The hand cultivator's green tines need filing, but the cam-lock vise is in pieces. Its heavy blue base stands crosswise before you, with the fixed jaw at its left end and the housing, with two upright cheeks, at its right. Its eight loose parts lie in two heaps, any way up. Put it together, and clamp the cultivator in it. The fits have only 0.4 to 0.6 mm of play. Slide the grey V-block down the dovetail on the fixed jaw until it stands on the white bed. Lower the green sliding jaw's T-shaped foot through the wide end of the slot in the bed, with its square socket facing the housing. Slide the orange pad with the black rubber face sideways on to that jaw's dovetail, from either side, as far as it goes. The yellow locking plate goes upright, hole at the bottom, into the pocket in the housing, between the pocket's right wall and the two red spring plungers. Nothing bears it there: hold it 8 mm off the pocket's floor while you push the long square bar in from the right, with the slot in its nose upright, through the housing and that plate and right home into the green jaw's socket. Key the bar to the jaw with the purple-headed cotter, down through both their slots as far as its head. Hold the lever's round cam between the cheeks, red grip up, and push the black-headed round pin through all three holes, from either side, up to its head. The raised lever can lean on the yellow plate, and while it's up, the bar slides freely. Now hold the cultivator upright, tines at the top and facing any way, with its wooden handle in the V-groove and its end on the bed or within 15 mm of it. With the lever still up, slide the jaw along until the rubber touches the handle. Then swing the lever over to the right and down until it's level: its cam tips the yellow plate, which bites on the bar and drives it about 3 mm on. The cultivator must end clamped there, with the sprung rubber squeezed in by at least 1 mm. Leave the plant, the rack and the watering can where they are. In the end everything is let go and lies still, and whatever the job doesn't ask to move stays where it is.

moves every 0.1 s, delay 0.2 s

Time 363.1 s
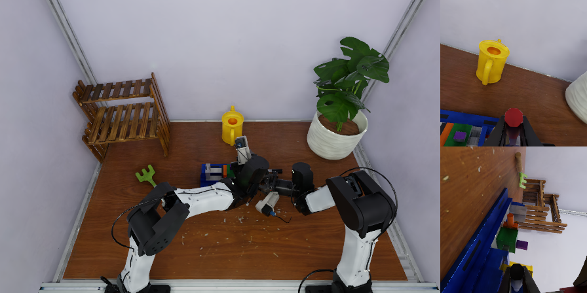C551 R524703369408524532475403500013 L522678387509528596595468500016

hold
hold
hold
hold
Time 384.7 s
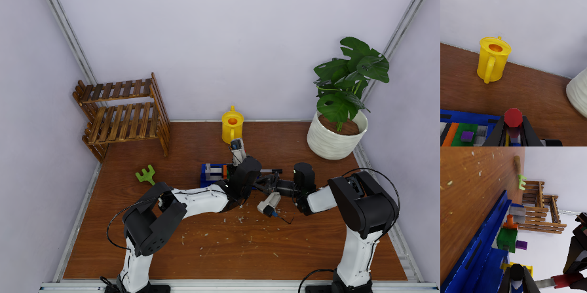C551 R525702368408523531476403501013 L519681386513528595595468496016

R499501507 L497498501
R500501506 L497499501
R500501506 L497498501
R500501507 L497498501
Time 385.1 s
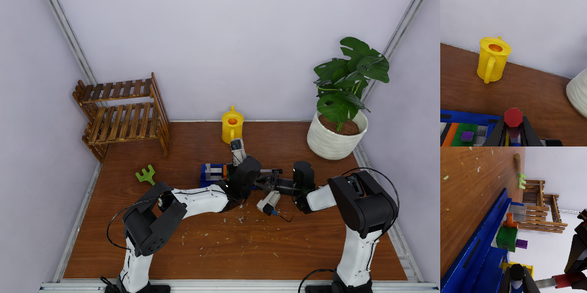C551 R525702369408524531475403501013 L519681386513528595595468496016

R500500509 L497498501
R500500509 L497498501
R500500510 L497499501
R501500510 L497498501
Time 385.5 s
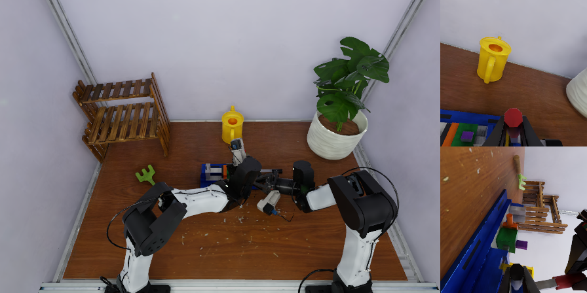C551 R524702369407524529476403502013 L519681386513528595595468496016

R501500510 L497498501
R502500510503502499500 L497498501
R502500510503502499500 L497498501
R502500510503502499500 L497498501
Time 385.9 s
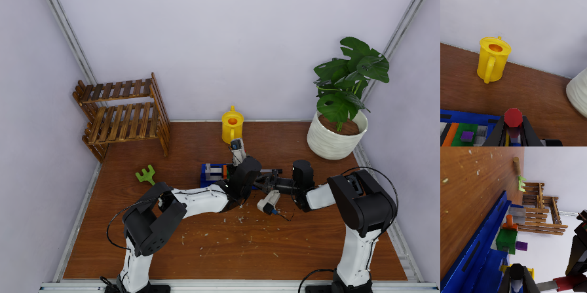C551 R524702369407524528476403502013 L519681386513528595595468496016

R502500510502502500500 L497498501
R502499510502503499500 L497498501
R503499510502503499500 L497498501
R503499510502504499500 L497498501
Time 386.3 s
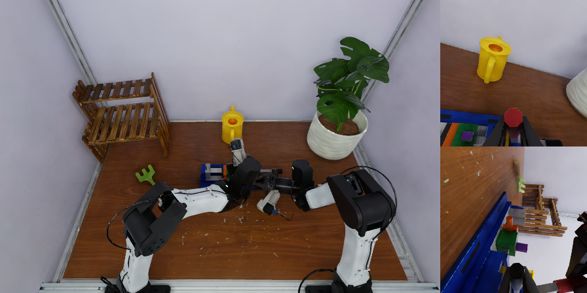C551 R524702369406523527476403501013 L519681386513528595595468496016

R504499510502504499500 L497498501
R504499510502504499500 L497498501
R503499509502504499500 L497498501
R504499509502504499500 L497498501
R504499510502504499500 L497498501
R504499510502504499500 L497498501
R504499509502504499500 L497498501
R504499509502504499500 L497498501
R504498509502504499500 L497498501
R505498509502504499500 L497498501
R505498509502504499500 L497498501
R506498509502504499500 L497498501
R506498509502504499500 L497498501
R507498509502504499500 L497498501
R507498509502504499500 L497498501
R508498509502504499500 L497498501
R508498509502504499500 L497498501
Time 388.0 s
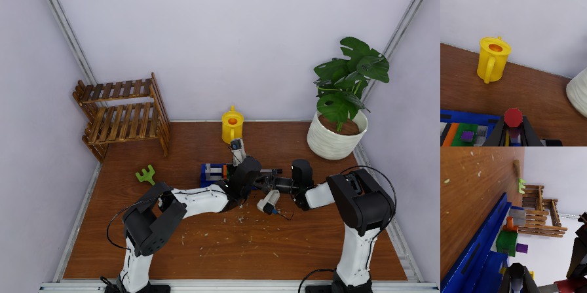C551 R524703369406523526476403501013 L519681386513528595595468496016

R508497509502504500500 L497498501
R508497509502504500500 L497498501
R508497509502504500500 L497498501
R507497509502504500500 L497498501
R507498508502504499500 L498498501
R507498508502504499500 L497498501
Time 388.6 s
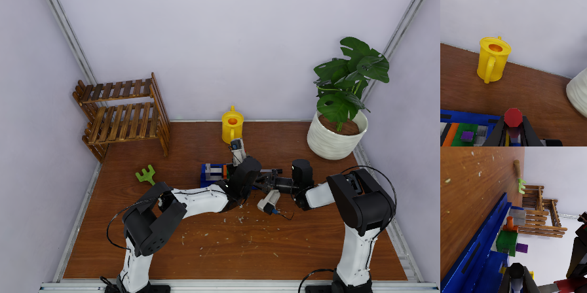C551 R524703369406523526476403501013 L519681386513528595595468496016

R507498508502504499500 L497498501
R507498508502504500500 L497498501
R506497508501504500500 L497498501
R506498508501504500500 L497498501
R507498508501504500500 L497498501
R506497508501504500500 L497498501
R506498508501504500500 L498498501
R506498508501504500500 L497498501
R507497508501504500500 L497498501
R507497508502504500500 L497498501
R507497508501504500500 L497498501
R507497508501504499500 L496497501
R508497508502504499500 L496496501
R508497508502504499500 L495496501
R509497508501505500500 L495496501
R509497508501505500500 L495495501
R509496508501504500500 L496495501
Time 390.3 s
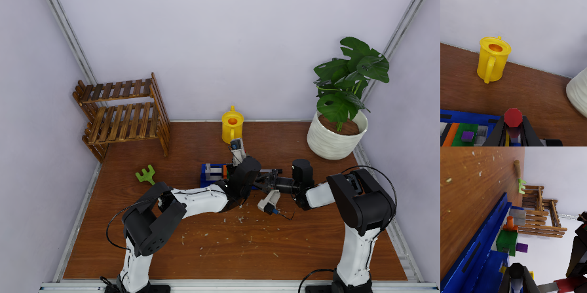C551 R524703369406523526476403500013 L519681386514529595595468496016

R510496508501505500500 L496495501
R510496508501505499500 L496495501
R509497508501505499500 L496495501
R509497508501505499500 L496495501
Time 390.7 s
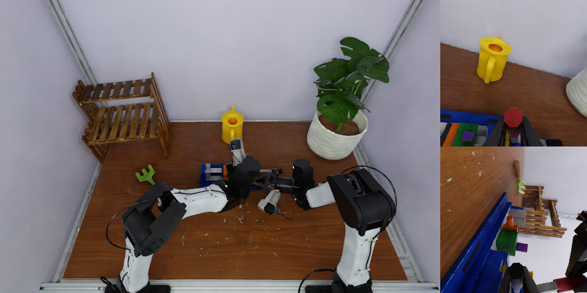C551 R524702369406523525476403500013 L519681386514529595595468496016

R509497508501505499500 L496495501
R509496508501505499500 L496495501
R509496508501505499500 L496495501
R509496508501505499500 L496495501
R509496508501505499500 L496495501
R509496508501505499500 L496495501
R509497508501505499500 L496495501
R509497508501505499500 L496495501
R509496508502505499500 L496495501
R509496508501505499500 L496495501
R509497508501505499500 L496495501
R509496508501505499500 L496495501
R509497508501505499500 L496495501
R508497507501505499500 L496495501
R507497506501505499500 L496495501
R506497505501505499500 L497496501
R505498504502505499500 L497496501
R504498503501505499500 L497496501
R503499501501505499500 L498496501
R502499500501505499500 L498496501
R502499498501505499500 L498496501
R501499497501504499500 L498496501
R501499495501504499500 L498496501
R501499494500504500500 L498496501
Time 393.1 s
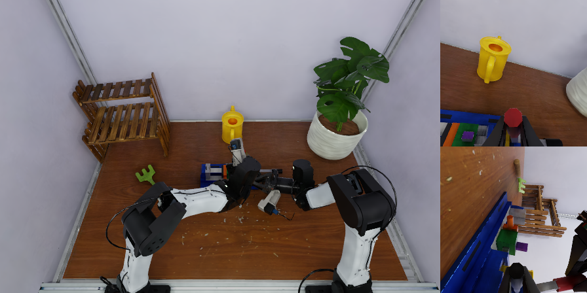C551 R524703369406523527476403499013 L519681386514529595595468496016

R501499493500503500500 L498496501
R501499493 L498496501
R500499493 L498496501
R500499493 L498497501
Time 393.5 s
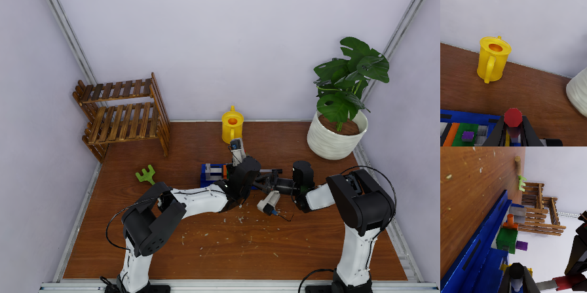C551 R524703369407523529476403498013 L519681386514529595595468496016

R500499493 L498497501
R500499493 L498497501
R499500493 L498496501
R498500493 L498496501
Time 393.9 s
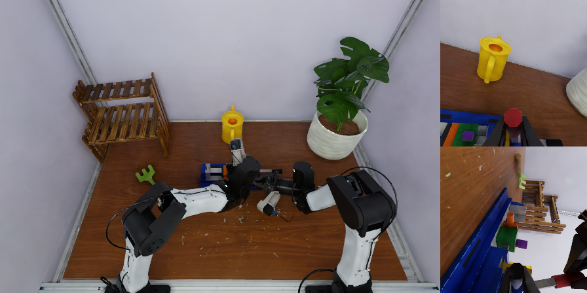C551 R525702369408523531475403499013 L519681386514529595595468496016

R497501493498497501500 L498497502
R497501493498497501500 L498497502
R497501493498497501500 L498497501
R497501494499497500500 L498497501
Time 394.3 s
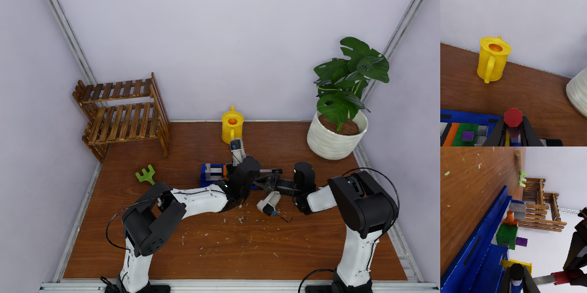C551 R525702369409523533475403500013 L519681386514529595595468496016

R497501494499497500500 L498497501
R497501495499497500500 L498497501
R497501495 L498497501
R497500496 L498496501
R498500496 L498497501
R498500497 L498496501
R499500497 L498497501
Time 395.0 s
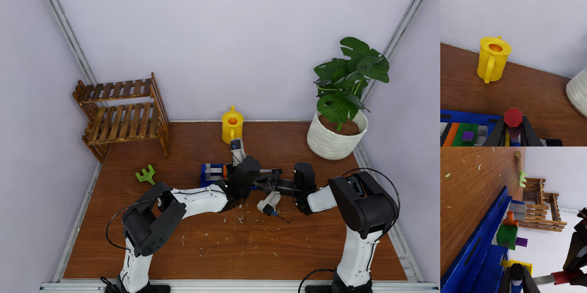C551 R525702369409524533475403500013 L519681386514529595595468496016

R499500498 L498496501
R499500498 L498497501
R499500498 L498497501
L498497501
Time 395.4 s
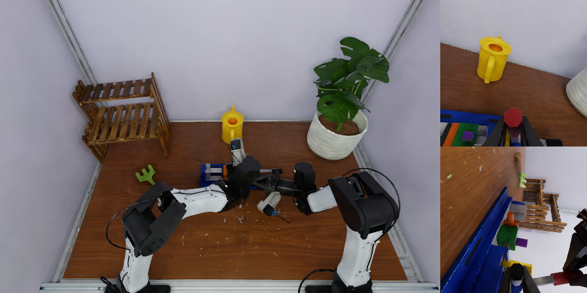C551 R525702369408524532475403500013 L519681386514529595595468496016

L498496501
R499500499 L498497502
R498500498 L498497501
R498500498 L498496501
R498500498 L498495501
R498500498 L498494501
R498500498 L498492501501497500500
R499500498 L498492501501497500500
R499500498 L498491502501497500500
L498491502501497499500
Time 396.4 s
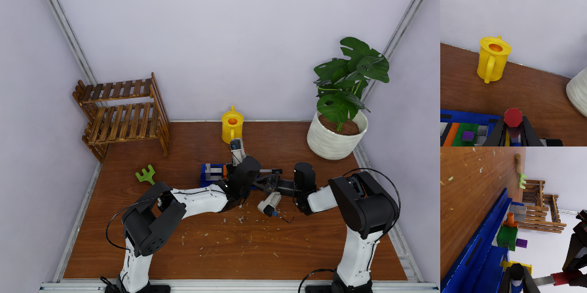C551 R525702368408524532475403500013 L519681386514529595595468496016

L498492502501497499500
L499492501501497499500
L499492502501498498500
L499493502501498498500
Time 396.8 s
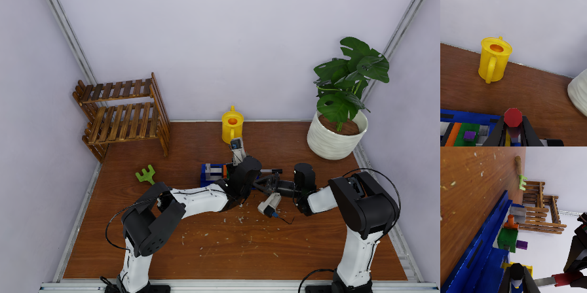C551 R525702367408524531475403500013 L518681386513529595595469497016

L498493502502498498500
L499493501502498498500
L500493501502498498500
L499493502502498498500
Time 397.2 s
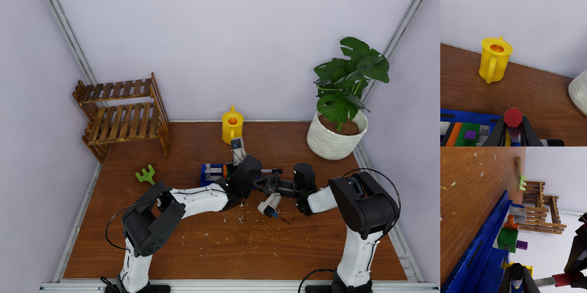C551 R525702367408524531475403500013 L518681386512530595595470497016

L499493502502498498500
L498493502502498498500
L499493502502498498500
L499493502502498498500
L499493502502498498500
L499494502502498498500
R501500502 L499494502502498498500
R502500503 L499495502502498497500
R502499503 L499496502502498497500
R503499504 L499496502502498498500
R503499505 L499497502502498498500
R503498507 L499497502502498497500
R503499508 L499497502502498498500
R504499509 L499497502502498498500
R504499509 L499497501502498497500
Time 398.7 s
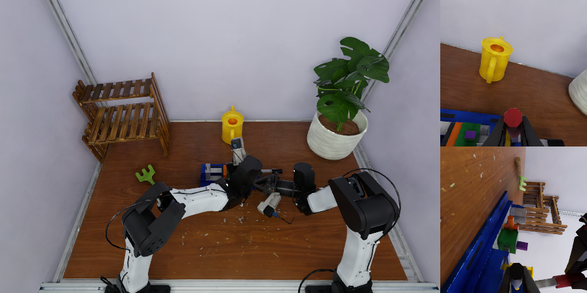C551 R525702367408524530475403501013 L518681386512530595595470497016

R504500510 L499497502502498497500
R504500510 L499497502502498498500
R504500510 L499497502502498498500
R504500510 L499497502502498498500
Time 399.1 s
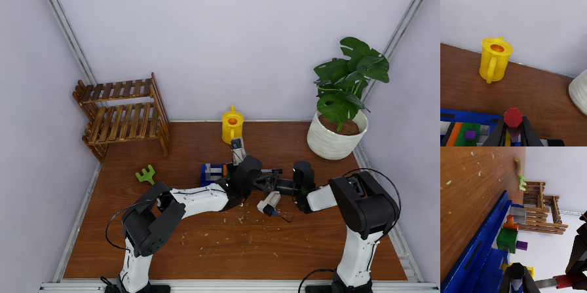C551 R525702368408524530475403502013 L518681386512530595595470497016

R504500510 L499497502502498498500
R504500510 L499497502502498498500
R504501510503500501500 L499497502502498498500
R504500509503500501500 L499497502502498498500
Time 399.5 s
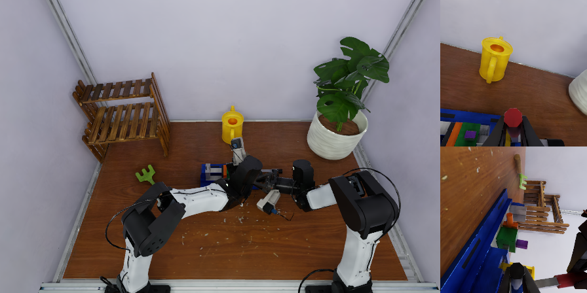C551 R524702370408525530475403503013 L518681386512530595595470497016

R504500508503500501500 L499497502502498498500
R504500508503501500500 L499497502502498498500
R504500508503501500500 L499497502502498498500
R504500508503501500500 L499497502502498497500
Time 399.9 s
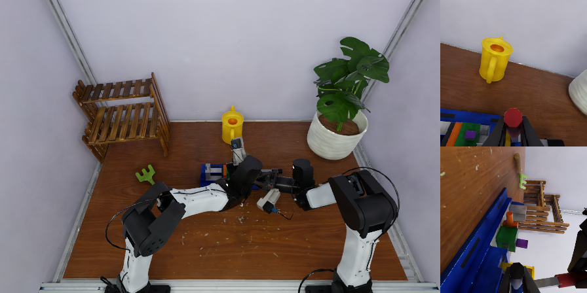C551 R524702370408525529475403503013 L518681386512530595595470497016

R504500508503501500500 L499497502502498498500
R504500508503501500500 L499497502502498498500
R504500508503501500500 L499497502502498498500
R504500507503501500500 L499497502502498498500
R503500507503502500500 L499497502502498498500
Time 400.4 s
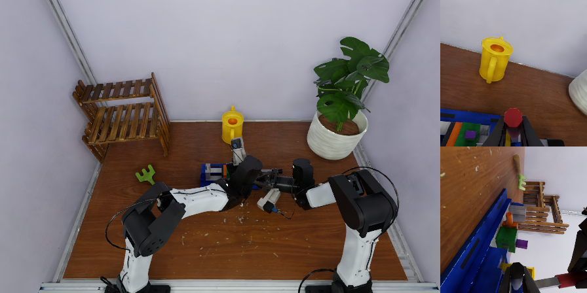C551 R524702370407524528476403503013 L518681386512530595595470497016

R503500506503503499500 L499497502502499498500
R503499505502503499500 L499497502502499498500
R503499504 L500497501502499498500
R503499503 L500497501502499498500
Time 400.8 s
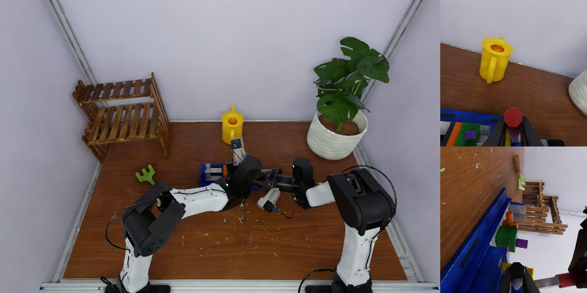C551 R524702371407523528476403501013 L518681386512530595595470498016

R503499503 L500497501502499498500
R502499502 L499497502502499498500
R502499502 L499497502502499498500
R502499501 L500497502502499498500
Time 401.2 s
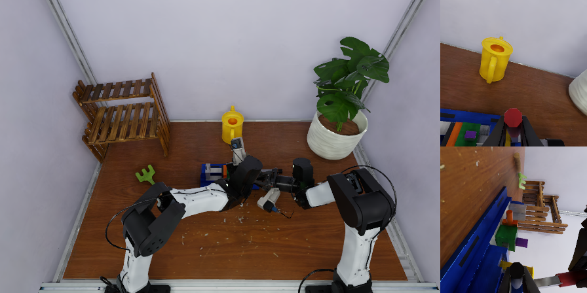C551 R525702372407524529476403501013 L518681386512530595595470498016

R502499501 L500497501502499498500
R502499501 L500497501502499498500
L500497501502499498500
L499497502502499498500
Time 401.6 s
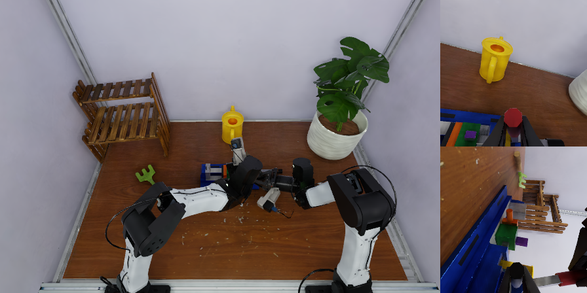C551 R525702372407524530475403500013 L518681386512530595595470498016

L499497502502499498500
L500497501502499498500
R501500501 L500497501502499498500
R501500502 L500497501502499498500
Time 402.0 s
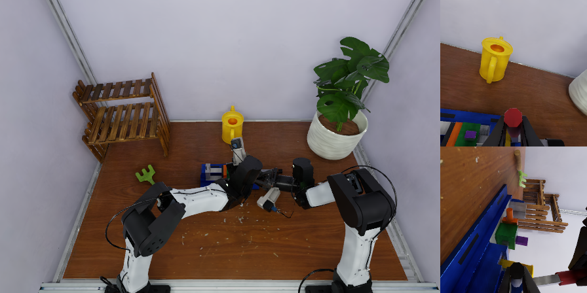C551 R525702372408524530475403501013 L518681386512530595595470498016

R501500503 L499497502502499498500
R501500505 L500497501502499498500
R501500506 L500497501502499498500
R501500507 L500497501502499498500
R501499508 L499497502502499498500
R501499509 L499497502502499498500
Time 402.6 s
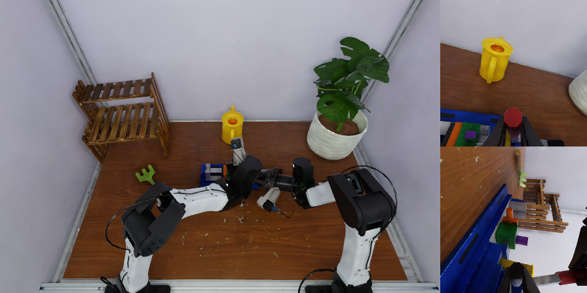C551 R525702372408524530475403501013 L518681386512530595595470498016

R501500510 L500497501502499498500
R501500511 L500497501502499498500
R501499512 L500497501
R501499513 L500497502
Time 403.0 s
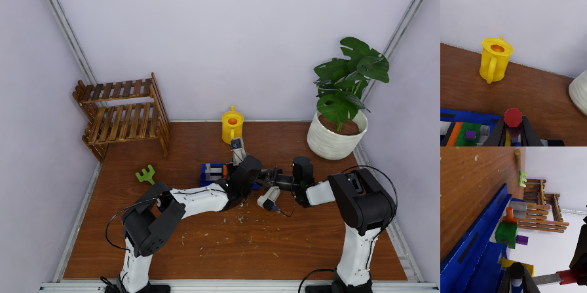C551 R525702373408525530475403501013 L518681386512530595595470498016

R501499514 L500497502
R500499516 L500497501
R500499517 L500497501
R501499517503501501500 L500497501
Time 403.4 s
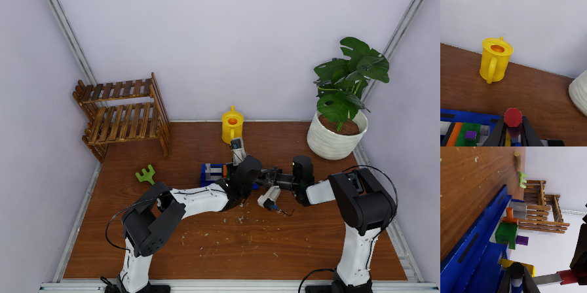C551 R525702373407525528475403502013 L518681386512529595595470498016

R501499517503502501500 L500497502
R501499517503502500500 L500497502
R501499517503503500500 L500497502
R501499517503503500500 L500497501
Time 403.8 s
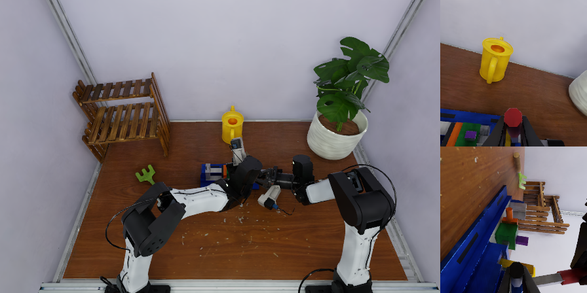C551 R525702373407524527476403502013 L518681386512529595595470498016

R501499517503503500500 L500497501
R501499516503503500500 L501497501
R501499516503503500500 L500497501
R501499516503503500500 L500497502
R501499516503503500500 L500497502
R501499516503503500500 L500497501
R501499516503503500500 L500497501
R501499516503503500500 L500497501
R501499516503503500500 L500497501
R501499516503503500500 L500497501
R501499516503503500500 L500497502
R501499515503503500500 L500497502
R501498515503503500500 L500497501
R502498513503503500500 L501497501
R502497511503503500500 L500497501
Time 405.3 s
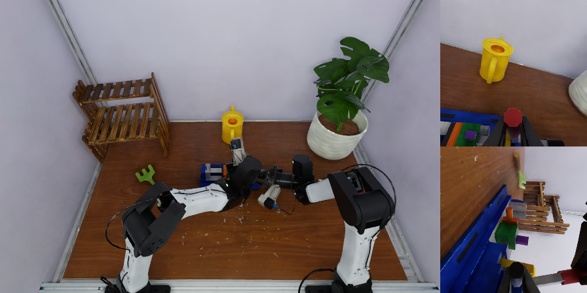C551 R525702374407524527476403502013 L518681386512529595595470498016

R503497510503503500500 L500497502
R504497509503503500500 L500497502
R504497509503503500500 L500497501
R504497510503503500500 L501497501
R504497511503503500500 L500497501
R504497512503503500500 L500497501
R504496513503503500500 L500497502
R504497514503503500500 L500497501
R504497515503503500500 L500497501
R504496516503503500500 L500497501
R504496516503503500500 L500497502
R504497516503504499500 L500497501
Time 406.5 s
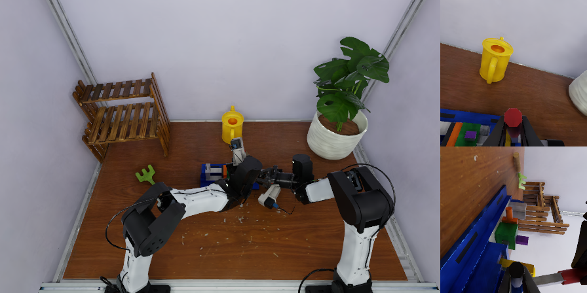C551 R525702374406524526476403502013 L518681386512529595595470498016

R504497516504504499500 L500497501
R504497516504504499500 L501497501
R504497516504504499500 L500497501
R504497516504504499500 L500497501
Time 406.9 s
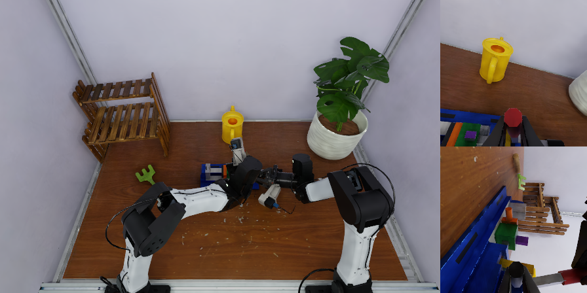C551 R525702374406524525476403503013 L518681386512529595595470498016

R504496516504505499500 L500497502
R504496516504505499500 L500497501
R504497516504505499500 L500497501
R504497516504505499500 L500497501
R504497516504505500500 L500497501
R504496516504505500500 L500497501
R504496516504505499500 L500497501
R504496516504505499500 L500497502
R504497516504505499500 L500497501
R504497515504505499500 L500497501501499498514
R504497515504505499500 L500497501501499498514
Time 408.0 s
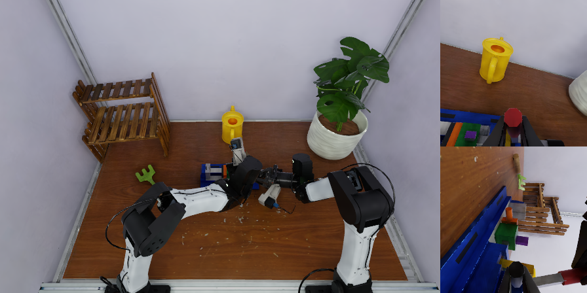C551 R525702374406524525476403502013 L518680386512529595595470498016

R504497513505505499500 L505502500499503498508
R504497512505505500500 L513515499495508500500
R504497511506505500500 L514519494493510502500
R503497509507505499500 L513515490493510502500
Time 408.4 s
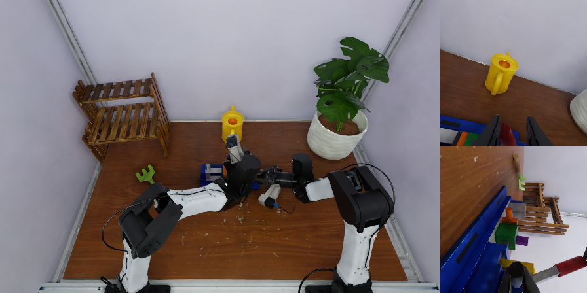C551 R525702374406524525476403502013 L514674387503521598594466504029

R503497509507505499500 L510509484493509502500
R503497508506505499500 L507504480493509502500
R503498508506504499500 L506501478494508502500
R503498508505504499500 L508505481494508502500
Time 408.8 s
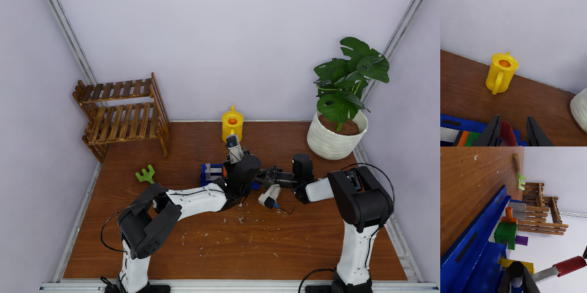C551 R525702374406523526476403501013 L514673386504522597594467504029

R503498508505504499500 L507510484494507502500
R503498508505504499500 L506515486493507503500
R503498508505504499500 L505515486493507503500
R503497508505504499500 L507514487493507502500
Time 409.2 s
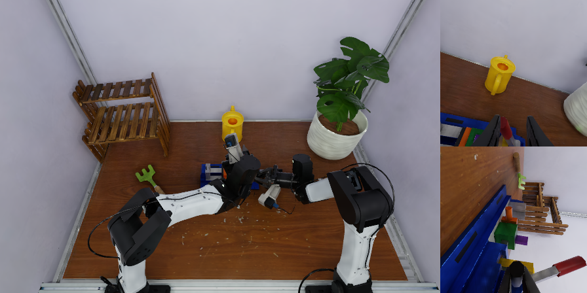C551 R525702374406523526476403501013 L513668383505522598594466503029

R503498508505504499500 L508514489494507502500
R503498508505504499500 L509516491494507502500
R503497508505504499500 L509518492494507503500
R504497509505504499500 L509518492494507503500
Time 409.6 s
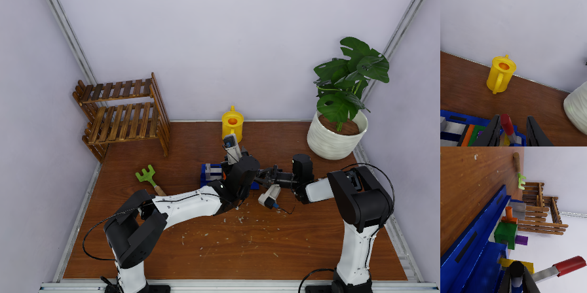C551 R525702374406523526476403501013 L512667381505522597594466503029

R504497509505504499500 L509518492494507503500
R504497510505504499500 L509515493494507502500
R504497511505504499500 L508510496496506500500
R504496512505504499500 L506505498498504499500
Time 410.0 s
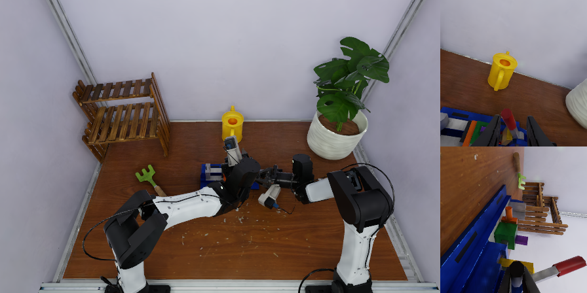C551 R525702374406523526476403501013 L513670380506525597595468502029

R504496513505504499500 L504502499
R504496514505504499500
R504496515505504499500
R504496516505504499500
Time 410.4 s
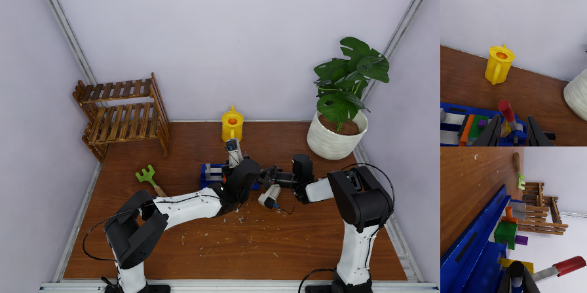C551 R525702374406523526476403501013 L514672379510528596595468499029

R504496516505504499500
R504496516505504500500
R504496516505504500500
R504496515505504500500
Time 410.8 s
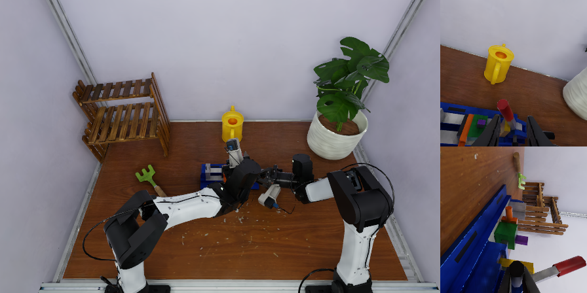C551 R525702374406523526476403501013 L515672379511528595595468499029

R504496510504503500500
R504496505503502500500
R504496504
R504496504
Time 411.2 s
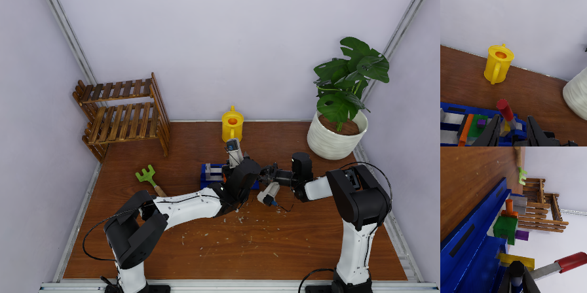C551 R525702377407523528475403499013 L515672379511528595595468499029

R504496504
R503496504
R504496504
R504496504
R504496504
R504496504
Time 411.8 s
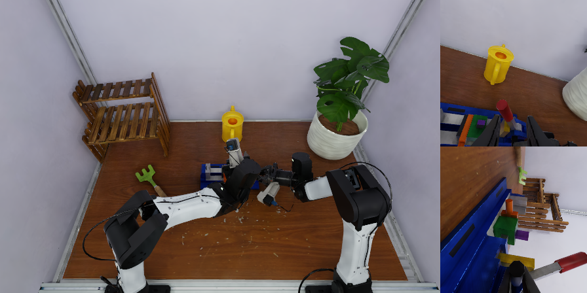C551 R525702377407523529475403499013 L515672379511527596595468499029

R503496504
R504496504
R504496504503501500518 L495502501498499500500
R504497504503501500518 L490504501496499500500
R497497495501497501510 L478510501490498500500
R491497492501496501500 L467515500485497499500
R491497492501496501500 L457521500481496499500
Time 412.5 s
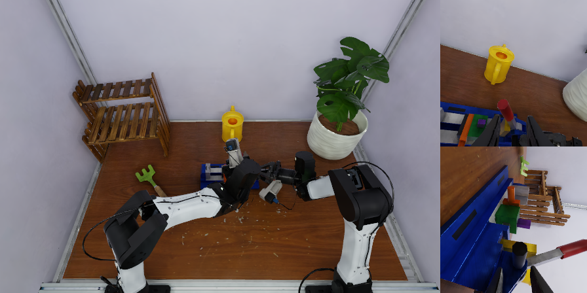C551 R528702380409524534474403500030 L514672379510529595594467500029

R492497492501496501500 L454528499478495499500
R492497493501496501500 L462530496479497500500
R495497492500497502500 L463534493477497500500
R499496492499497502500 L462534492476498500500
